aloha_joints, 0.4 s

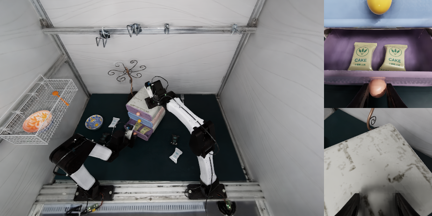R joints 33 117 114 -42 0 0, 469 5 240, 59 39 -71, 55 -84 0, 56. L joints -29 97 22 45 0 1, 336 126 42, 75 -41 -52, -48 -88 0, 25. Camera -123 -55 892, 63 -1 -77, -1 -100 0
[-0.502, 1.697, 0.382, 0.780, 0.000, 0.017, 0.27, 0.578, 2.039, 1.998, -0.741, 0.000, 0.002, 0.63]

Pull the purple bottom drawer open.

[-0.496, 1.333, 0.274, 0.313, 0.011, 0.022, 0.20, 0.578, 2.046, 2.002, -0.782, 0.001, 0.000, 0.63]
